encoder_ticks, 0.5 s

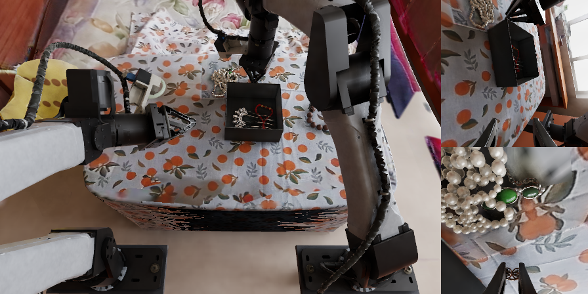R joints 19 146 129 -73 0 -45, 462 -68 20, -1 -1 -100, 90 -43 0, 15. L joints 0 74 25 -3 54 -22, 259 94 100, 36 -81 -46, -17 -54 82, 39. Camera -34 23 565, 47 0 -88, 0 -100 0
2269,3708,3515,1213,2049,1536,15,2050,2886,2328,2016,2664,1801,39

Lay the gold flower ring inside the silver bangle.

2299,3548,3484,1129,1940,1793,11,2050,2881,2328,2016,2664,1801,39
